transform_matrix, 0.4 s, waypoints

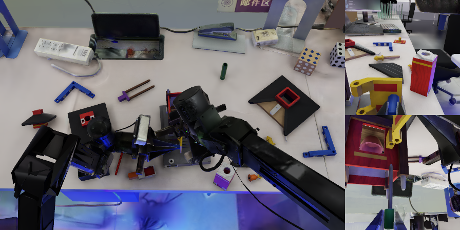R 376 -14 188, 63 29 -72, -41 91 1, 9. L 332 7 91, -10 -100 1, -100 10 2, 10. Camera 0 -2 862, 48 1 -88, -1 -100 -1
right matrix: -0.662 -0.412 0.626 0.376 -0.292 0.911 0.292 -0.014 -0.691 0.011 -0.723 0.188; gripper: 0.009
left matrix: 0.018 -0.995 -0.097 0.332 0.011 0.097 -0.995 0.007 1.000 0.017 0.012 0.091; gripper: 0.010

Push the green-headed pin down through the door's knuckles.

right matrix: -0.650 -0.429 0.628 0.381 -0.307 0.903 0.300 -0.010 -0.696 0.002 -0.718 0.183; gripper: 0.000
left matrix: 0.019 -0.995 -0.098 0.332 0.010 0.098 -0.995 0.007 1.000 0.018 0.011 0.090; gripper: 0.000
